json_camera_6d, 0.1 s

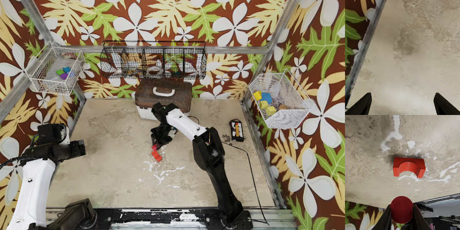R -84 161 885, -37 76 54, 66 62 -43, 28. L -441 160 763, -17 17 97, 95 -24 20, 82. Camera 898, 0 -62 -78
{"right": {"position": [-0.084, 0.161, 0.885], "rotation": [0.657, -0.197, 0.728, 0.658, 0.621, -0.426], "gripper": 0.028}, "left": {"position": [-0.441, 0.160, 0.763], "rotation": [-0.269, -0.955, 0.124, 0.949, -0.240, 0.204], "gripper": 0.082}}

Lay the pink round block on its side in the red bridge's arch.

{"right": {"position": [-0.082, 0.174, 0.884], "rotation": [0.665, -0.126, 0.736, 0.646, 0.591, -0.483], "gripper": 0.000}, "left": {"position": [-0.445, 0.147, 0.756], "rotation": [-0.253, -0.966, 0.060, 0.954, -0.238, 0.183], "gripper": 0.082}}
